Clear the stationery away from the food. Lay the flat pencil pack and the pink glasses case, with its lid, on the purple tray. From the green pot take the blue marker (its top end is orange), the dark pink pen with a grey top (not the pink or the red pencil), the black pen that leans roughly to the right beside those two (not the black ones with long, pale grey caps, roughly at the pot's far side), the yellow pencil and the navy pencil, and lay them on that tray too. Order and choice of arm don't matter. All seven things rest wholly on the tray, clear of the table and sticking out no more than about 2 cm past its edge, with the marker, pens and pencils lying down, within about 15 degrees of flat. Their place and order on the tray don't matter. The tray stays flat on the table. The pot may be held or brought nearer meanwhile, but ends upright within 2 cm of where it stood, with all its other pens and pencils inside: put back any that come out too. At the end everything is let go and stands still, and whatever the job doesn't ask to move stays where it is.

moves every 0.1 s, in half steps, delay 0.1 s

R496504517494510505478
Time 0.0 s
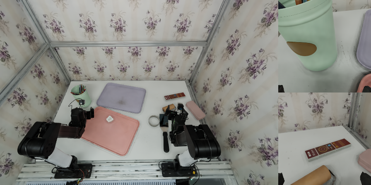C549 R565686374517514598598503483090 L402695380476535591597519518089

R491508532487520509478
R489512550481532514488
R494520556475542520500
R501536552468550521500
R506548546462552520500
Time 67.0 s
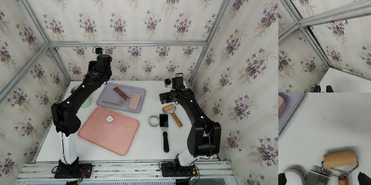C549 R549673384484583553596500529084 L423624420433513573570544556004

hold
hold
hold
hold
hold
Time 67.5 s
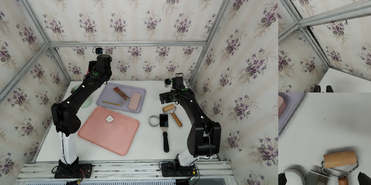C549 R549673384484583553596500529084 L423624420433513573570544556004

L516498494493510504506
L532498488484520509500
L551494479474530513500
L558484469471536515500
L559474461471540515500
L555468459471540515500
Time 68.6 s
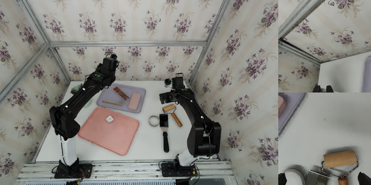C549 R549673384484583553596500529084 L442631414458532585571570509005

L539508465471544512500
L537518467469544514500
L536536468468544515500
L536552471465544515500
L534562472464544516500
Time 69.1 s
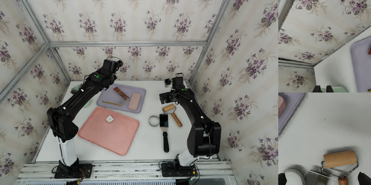C549 R549673384484583553596500529084 L449638410475546585562575478005

L533560474465544515500
L533558474467544514500
L533562474467544514500
L534564475465544515500
L533570476465544515500
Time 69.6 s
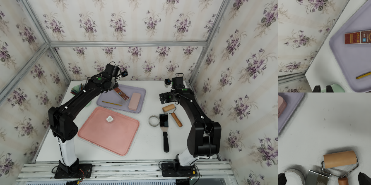C549 R549673384484583553596500529084 L455651406490562578544573448005

L530580479464542516500
L529592482461542519500
L528600480458542519500
L525596480458542519500
L525582480461542516500
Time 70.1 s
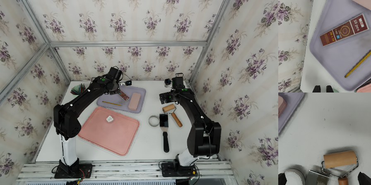C549 R549673384484583553596500529084 L460664403499575566523564427005

L525568483465542515500
L525566480464542513500
L524574479462542515500
L524582476461540516500
L518586476467534514500
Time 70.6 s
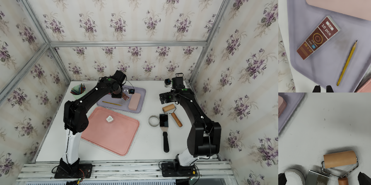C549 R549673384484583553596500529084 L465681401503589546494546412005

L514586477473526508500
L508578479481518503500
L505576482487510501500
L509578492490506498500
L515570502495504497500
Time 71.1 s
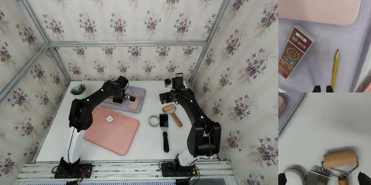C549 R549673384484583553596500529084 L466697398502594535480534408005

L523566511496502496500
L523568511496502496500
L519564510495502497500
L517560507495502497500
L514546501493502495500
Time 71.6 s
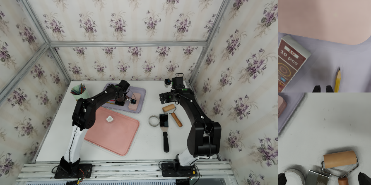C549 R549673384484583553596500529084 L468707402502593536479535409005

L512534495492500497500
L508526491490500495500
L508522488490500495500
L508520488490500495518
L506520489490500495518
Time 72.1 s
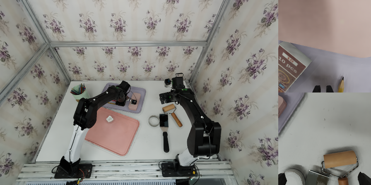C549 R549673384484583553596500529084 L469710403503593536479536409007

L503518489492500497512
L501508492
L500498494
L497496497
L496474496
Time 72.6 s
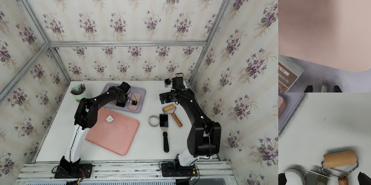C549 R549673384484583553596500529084 L470713401505594533480533408021

L498452494
L499416493
L502384496
L502378496506500498500
L501384492506500498500
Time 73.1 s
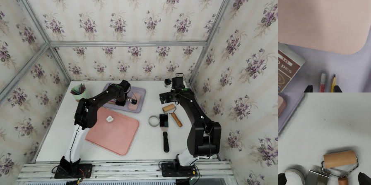C549 R549673384484583553596500529084 L470707400503595530480530407021

L498412489
L496436490
L498450494
L501452499507502499500
L503452503509502498500
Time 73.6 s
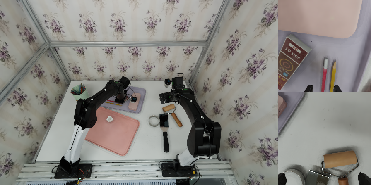C549 R549673384484583553596500529084 L469700399503596529480529406021

L505450506510502496500
L502456506510502496500
L502466506509502498500
L501480504
L500498503
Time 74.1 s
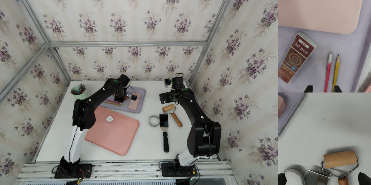C549 R549673384484583553596500529084 L470694399505595532480532407021

L499508501
L499508501
L499508501
L499508501
L499508501
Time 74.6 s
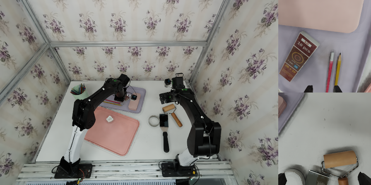C549 R549673384484583553596500529084 L470693399504594533479533408021

L500508500
L500508500
L499508499
L499508499
L478498496498490494495
L456486496497482487495
L435470490497472476493
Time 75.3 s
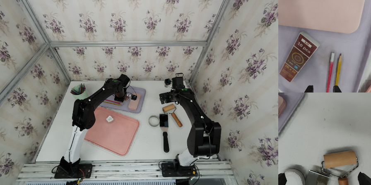C549 R549673384484583553596500529084 L470693399504594533479533408020

L422442500501464467500
L439436506505468469500
L447438507505468466500
L448452498502470466500
L457468490498474470500
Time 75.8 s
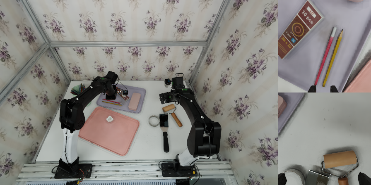C549 R549673384484583553596500529084 L454687398510594533502533406014

L449458494499472469500
L443450499502468466500
L453456496500474470500
L448452495502472469500
L445452495501470467500
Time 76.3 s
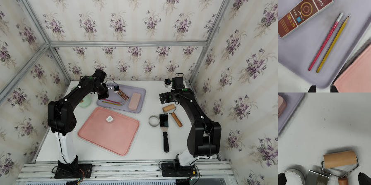C549 R549673384484583553596500529084 L443682397518592535524531408014

L455462492499474472500
L447456494499472469500
L447454491499470466500
L457460490498476470500
L447458491499472469500
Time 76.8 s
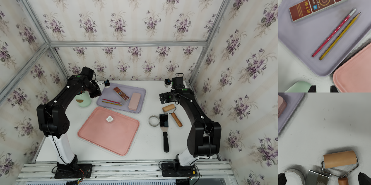C549 R549673384484583553596500529084 L430675397524589539545526414014

L445456490498472467500
L455462489498476470500
L445464492498474467500
L444466497498472464500
L455470497499478469500
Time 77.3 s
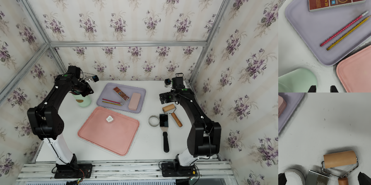C549 R549673384484583553596500529084 L418670397530585544562517424014

L446474505499474469500
L445478514501474467500
L454480517500478470500
L449490530503478473500
L458504537502482475500
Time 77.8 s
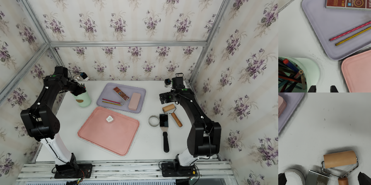C549 R549673384484583553596500529084 L406668398533581548576507435014

L464516538500486476500
L465516536500488479500
L471506534503490482500
L483496526504492486500
L487496525505494488500
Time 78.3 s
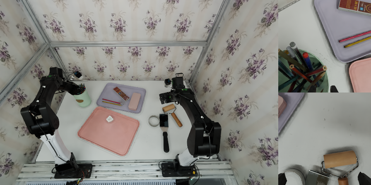C549 R549673384484583553596500529084 L398671402536578551583498444014

L487498522503494489500
L483502523503494489500
L480504523503494489500
L482502522503494489500
L483502523503494489500
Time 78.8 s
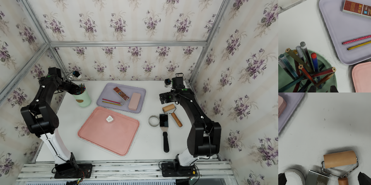C549 R549673384484583553596500529084 L395672404537577552584496447014

L487498522503496489500
L492496518503498492500
L495496515503498492500
L497496511502498493500
L497498511502500493500
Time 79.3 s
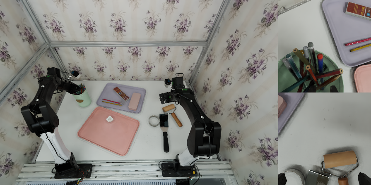C549 R549673384484583553596500529084 L394672406537576553585495448014

L497498511502500493500
L497498508503500495500
hold
hold
hold
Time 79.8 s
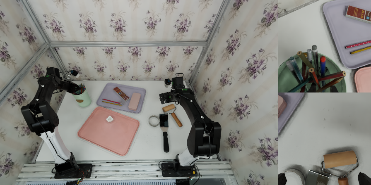C549 R549673384484583553596500529084 L393672407539575554585493448014

hold
hold
L500504500
L501504499
L500504497
L500504497
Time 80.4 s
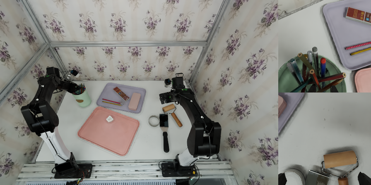C549 R549673384484583553596500529084 L393671407539574555585493448014

L500506497
L504510499497510500500
L506514500499522501500
L508516503499532501500
L510512505500536503500
L514508501501530501500
L517508498501522501500
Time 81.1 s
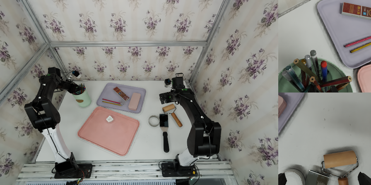C549 R549673384484583553596500529084 L394675409545575549579493438014

L517508498500514500500
L517508504500510500500
L512504505501506499500
L509500508
L506498510
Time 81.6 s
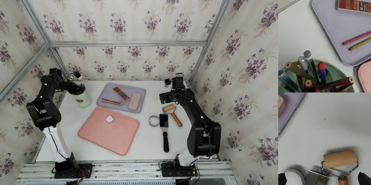C549 R549673384484583553596500529084 L394678409547575546575493435014

L505500514
L503502516
L505498514
L505492509
L507488507504504502500
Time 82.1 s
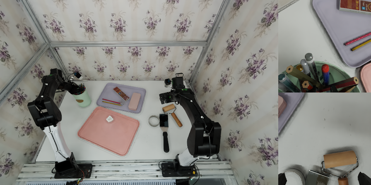C549 R549673384484583553596500529084 L394680411548575545575492435014

L507488507504504502500
L507490505
L507490505
L508492503
L507496502
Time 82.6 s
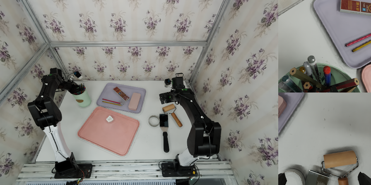C549 R549673384484583553596500529084 L394679412547575547575494434014

L506500498
L502504496
L500502497
hold
hold
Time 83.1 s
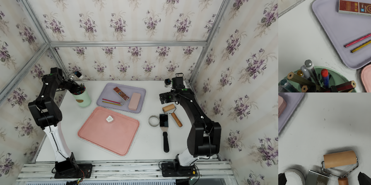C549 R549673384484583553596500529084 L395679412548575546574494433014

hold
hold
L500498503500500500495
L501498501500500500495
L503498503
L506500500
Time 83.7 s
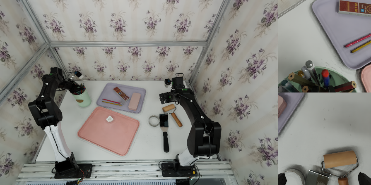C549 R549673384484583553596500529084 L395678412548575546574494433008

L507500502
L508502503
L507502505
L507504505
L505504506
L502504506
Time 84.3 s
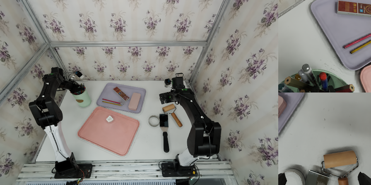C549 R549673384484583553596500529084 L396679412548575545573494432008

L502504506
L501504504
L501502504
L501500504
L501500504
L501502504
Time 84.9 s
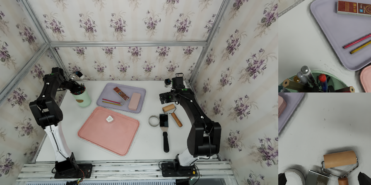C549 R549673384484583553596500529084 L396679412549575545573493432008

hold
hold
hold
hold
L499504499
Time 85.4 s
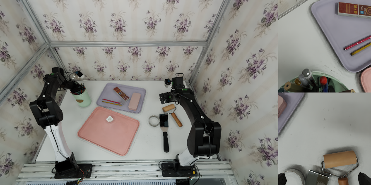C549 R549673384484583553596500529084 L397679413548574546574494433008

L499504499
L499504499
L500506497
L501510499
L504512499
L504510502
L505508503
L504506504
L503508503
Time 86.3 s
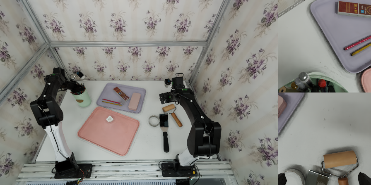C549 R549673384484583553596500529084 L397680413548575546574494433008

L501506501
L500506500
L499506499
L499506499
L500506497
L499506499
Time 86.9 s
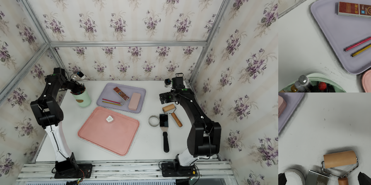C549 R549673384484583553596500529084 L398681414548574546574494433008

L499504499
hold
hold
L500498500500500500492
L500498500500500500492
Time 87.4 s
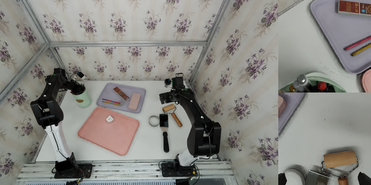C549 R549673384484583553596500529084 L398681414548575546574494433008

L500500500500500500496
hold
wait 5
L499486501506500495496
L497474503510500491496
L497460505515498487496
